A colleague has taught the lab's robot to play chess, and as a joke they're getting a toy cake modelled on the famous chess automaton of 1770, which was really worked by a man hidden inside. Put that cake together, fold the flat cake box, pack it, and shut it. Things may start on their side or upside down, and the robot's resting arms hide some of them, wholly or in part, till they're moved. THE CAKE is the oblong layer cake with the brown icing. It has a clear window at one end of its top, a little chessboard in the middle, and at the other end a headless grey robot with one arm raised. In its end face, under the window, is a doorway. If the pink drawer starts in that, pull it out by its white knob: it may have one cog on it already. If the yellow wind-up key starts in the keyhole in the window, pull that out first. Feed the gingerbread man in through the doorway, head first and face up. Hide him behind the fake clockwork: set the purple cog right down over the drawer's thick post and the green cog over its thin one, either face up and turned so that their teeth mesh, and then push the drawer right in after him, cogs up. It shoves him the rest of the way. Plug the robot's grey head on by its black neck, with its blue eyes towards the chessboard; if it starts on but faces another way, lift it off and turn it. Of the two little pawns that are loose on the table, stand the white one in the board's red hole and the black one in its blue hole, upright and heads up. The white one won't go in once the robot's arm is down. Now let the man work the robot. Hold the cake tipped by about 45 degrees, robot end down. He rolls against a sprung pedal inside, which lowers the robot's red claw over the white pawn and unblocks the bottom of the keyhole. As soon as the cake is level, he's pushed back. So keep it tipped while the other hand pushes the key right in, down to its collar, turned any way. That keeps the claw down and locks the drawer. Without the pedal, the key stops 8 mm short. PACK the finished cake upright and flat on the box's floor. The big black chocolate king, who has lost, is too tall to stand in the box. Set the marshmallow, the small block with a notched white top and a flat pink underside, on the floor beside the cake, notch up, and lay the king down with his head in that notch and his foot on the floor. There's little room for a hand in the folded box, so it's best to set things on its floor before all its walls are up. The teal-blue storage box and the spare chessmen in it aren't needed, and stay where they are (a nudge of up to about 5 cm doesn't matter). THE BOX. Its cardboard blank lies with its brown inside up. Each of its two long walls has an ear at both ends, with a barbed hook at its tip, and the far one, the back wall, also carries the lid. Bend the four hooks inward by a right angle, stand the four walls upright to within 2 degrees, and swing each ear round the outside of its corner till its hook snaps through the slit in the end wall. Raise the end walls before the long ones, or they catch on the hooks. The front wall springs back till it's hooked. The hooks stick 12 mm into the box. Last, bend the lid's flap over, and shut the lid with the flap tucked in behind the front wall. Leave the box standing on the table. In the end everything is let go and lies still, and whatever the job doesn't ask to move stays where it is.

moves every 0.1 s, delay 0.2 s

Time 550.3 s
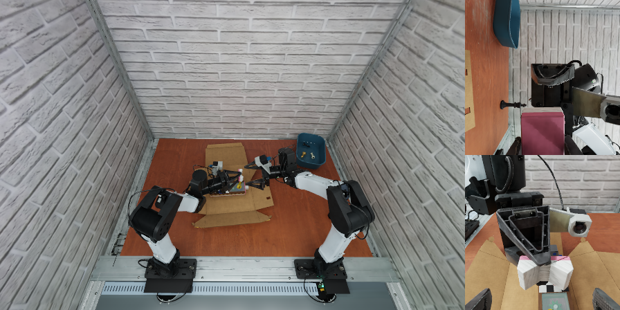C551 R517678363402518499499500600085 L511678363593503537502400504030

R489503501 L501492503504500499500
R490504501 L501492503504500499500
R489504501 L501492503504499499500
R489503500 L501492503504499499500
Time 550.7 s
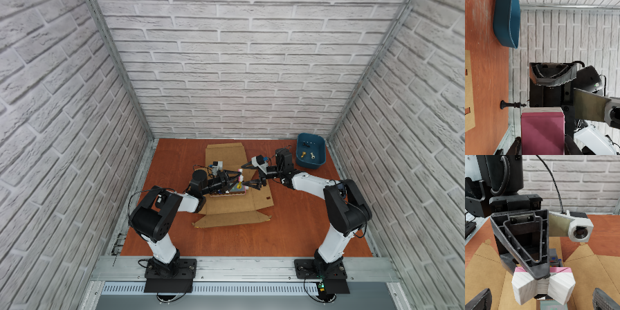C551 R513678363402518500500499600085 L511678363593503537502400504030

R492502500 L501492502503500499500
R494500501 L501493502503500499500
R496500501 L501493502503500499500
R497500501 L501494502503500499500
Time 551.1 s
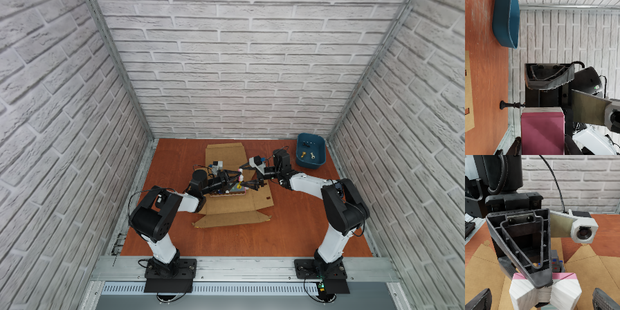C551 R511679363402518500500500600085 L511678363593503537501400504030

R497500501 L501494502503500499500
R497501500 L501494502503500499500
R497501500 L500493502503500499500
R497501501 L500493501503500499500
R497501501 L500494501
R497501500 L500496501
R497500500 L500496501
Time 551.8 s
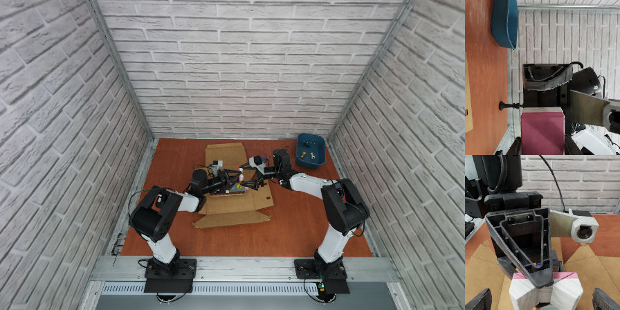C551 R511679363402518500500500600085 L512677364593502537501400503030

R497500500 L500496501
R497500500 L500496501
R497500500 L500496501
R497500500 L500496501
R497500500 L500497501
R498501500 L500497501
R499501501 L500497501
L500497501
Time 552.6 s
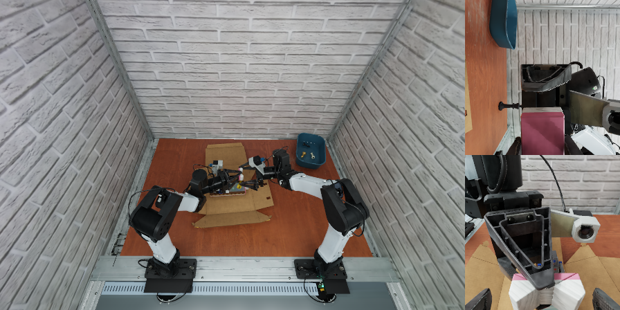C551 R511679363402518500500500600085 L512677364593502537501400503030

L500497501
L500497501
L500498501
hold
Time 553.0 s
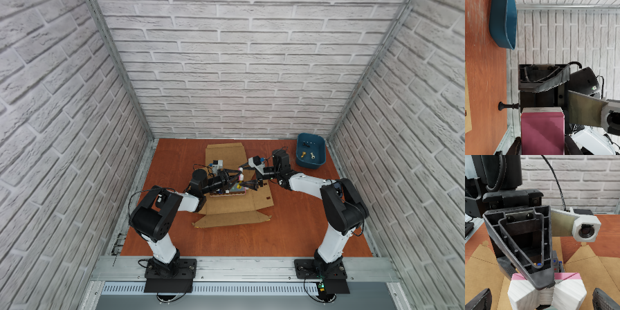C551 R511679363402518500500500600085 L512677364593501537501400502030

hold
R500499501500500501495
R500499500500500501495
R500499500500500501494
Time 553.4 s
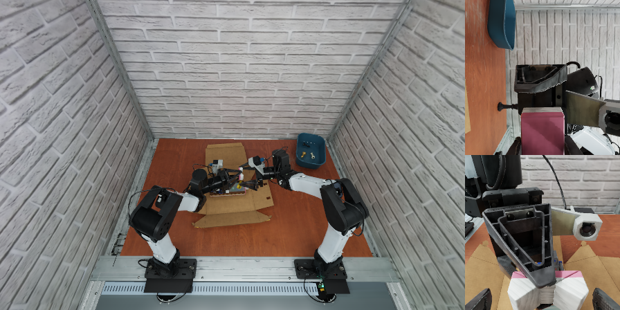C551 R510679363402518500500500600084 L512676364593501537500400502030

R500499500500499500494
R500500499499499500494
R500501499499499500494
R500500499499499500494
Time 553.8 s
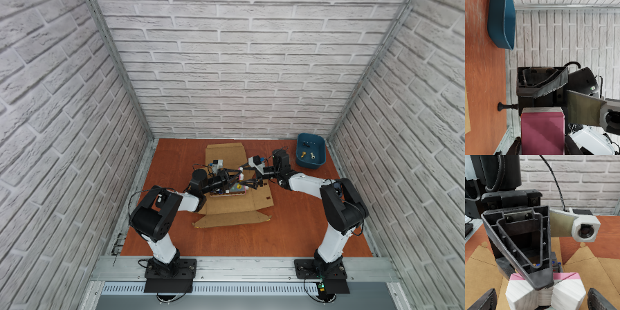C551 R510679363401517500500499600075 L512676364593501537500400501030

R500500499500499500494
R500499499500499500494
R500499499500499500494
R500499499500499500494
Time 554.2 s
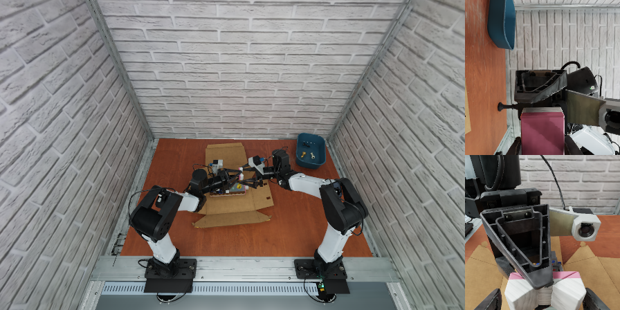C551 R510679364401517500500500600068 L512676364593501537500400501030

R500499499500499500494
R500499499500499500494
R500499499500499500494
R500499499500499500494
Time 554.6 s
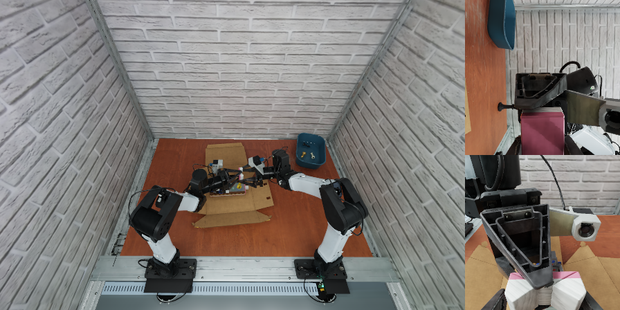C551 R510679364401517500500500600058 L512676364593501537500400501030

R500499499500499500494
R501499498500499500494
R501499498500499500494
R500499497500499500494
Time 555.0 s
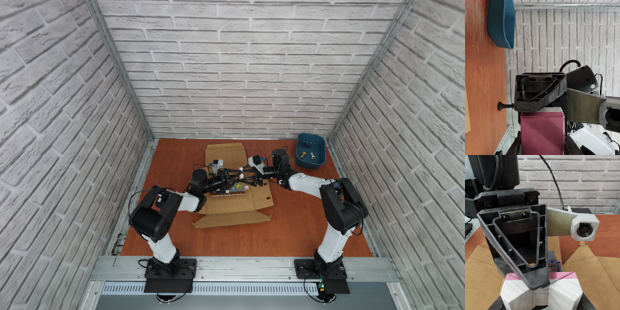C551 R510679364402518501501500600051 L512676364593501537500400501030

R500499497500499501495
R500499497500499501495
R500499497500499501507
R500499497
